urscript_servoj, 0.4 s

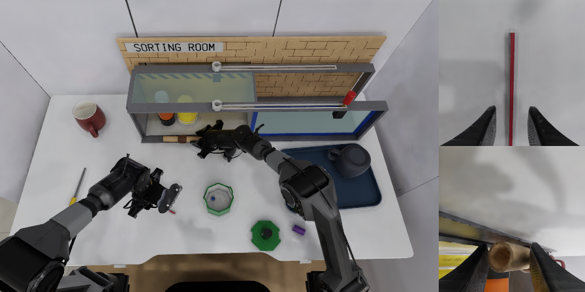R joints 32 134 -95 71 27 88, 452 71 21, 34 70 -63, -90 44 0, 34. L joints -27 86 -51 2 57 88, 229 192 65, 1 0 -100, -90 44 -1, 26. Camera 2 2 868, 45 -1 -89, 0 -100 1
servoj([0.5642, 2.3443, -1.6500, 1.2386, 0.4631, 1.5399]) # right
rq_move(169) # right
servoj([-0.4715, 1.5057, -0.8832, 0.0325, 0.9894, 1.5354]) # left
rq_move(187) # left

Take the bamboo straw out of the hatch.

servoj([0.5661, 2.3279, -1.6284, 1.2583, 0.4593, 1.5235]) # right
rq_move(170) # right
rq_move(188) # left
